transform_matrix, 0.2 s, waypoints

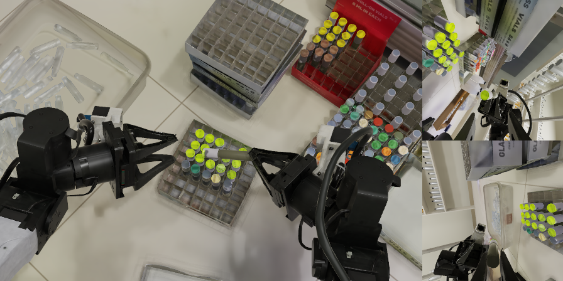R 307 -72 205, 51 79 -34, -19 -28 -94, 13. L 291 64 201, 50 -82 -28, 50 1 86, 35. Camera 52 -58 970, 33 7 -94, 22 -98 0
right matrix: 0.841 -0.190 0.507 0.307 -0.541 -0.282 0.792 -0.072 -0.007 -0.941 -0.340 0.205; gripper: 0.013
left matrix: 0.705 0.502 0.501 0.291 0.572 0.015 -0.820 0.064 -0.419 0.865 -0.276 0.201; gripper: 0.035

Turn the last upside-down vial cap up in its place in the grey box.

right matrix: 0.818 -0.293 0.494 0.295 -0.541 -0.104 0.835 -0.070 -0.193 -0.950 -0.244 0.213; gripper: 0.000
left matrix: 0.714 0.500 0.489 0.294 0.562 0.007 -0.827 0.054 -0.417 0.866 -0.276 0.213; gripper: 0.036
